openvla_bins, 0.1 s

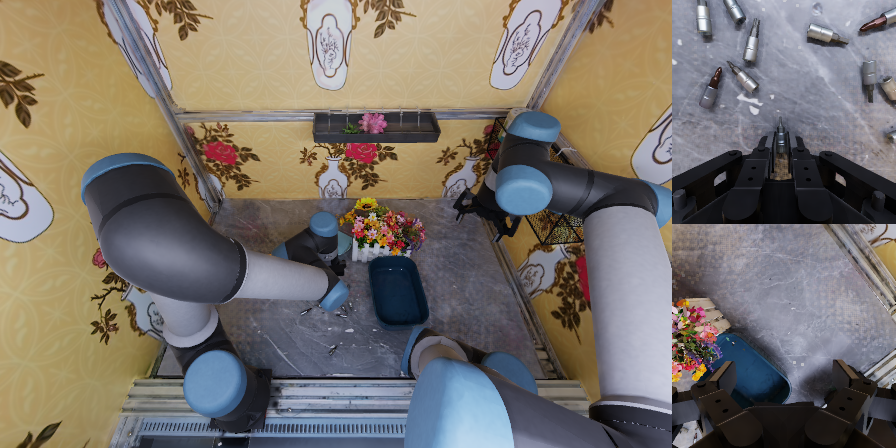R 361 14 712, 3 65 76, 74 50 -45, 85. L -29 182 967, 1 64 77, -99 11 -8, 10. Camera 880, -2 -64 -77

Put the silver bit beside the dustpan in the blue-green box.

128 128 128 128 128 128 255 128 125 124 128 128 128 0
